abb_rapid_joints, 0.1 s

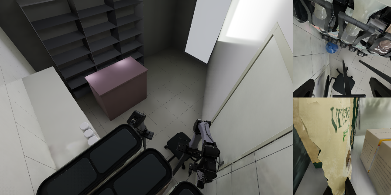R joints -9 96 26 61 21 2, 401 -350 347, 86 -49 -16, -50 -87 1, 15. L joints 13 78 98 -84 7 11, 278 273 514, 44 -2 -90, -1 -100 1, 92. Camera 554 42 1526, -59 -25 -77, -39 92 0
T_ROB_R: MoveAbsJ [-8.6,96.0,25.9,61.2,20.7,2.4], vmax, fine, tool0;
T_ROB_R: g_MoveTo 15.5;
T_ROB_L: MoveAbsJ [12.5,77.6,97.8,-84.0,7.2,11.3], vmax, fine, tool0;
T_ROB_L: g_MoveTo 92.0;

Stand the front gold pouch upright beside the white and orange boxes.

T_ROB_R: MoveAbsJ [-8.5,94.0,26.7,58.9,20.6,2.5], vmax, fine, tool0;
T_ROB_R: g_MoveTo 11.4;
